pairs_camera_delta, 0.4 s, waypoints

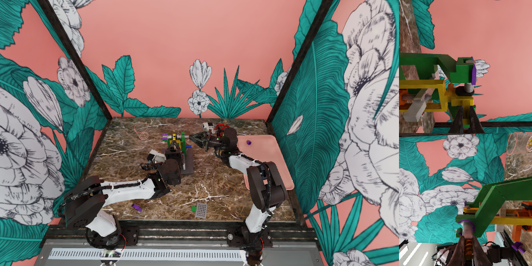R -38 21 818, -98 -20 8, -7 64 76, 10. L -118 47 794, -9 -78 62, 1 -62 -78, 9. Camera 910, 2 -63 -78

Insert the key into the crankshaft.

R: position x=+0 y=+0 z=+0 grip=-10 | L: position x=-1 y=-3 z=+2 rotation rx=+0.0 ry=-0.1 rz=+0.1 grip=+15
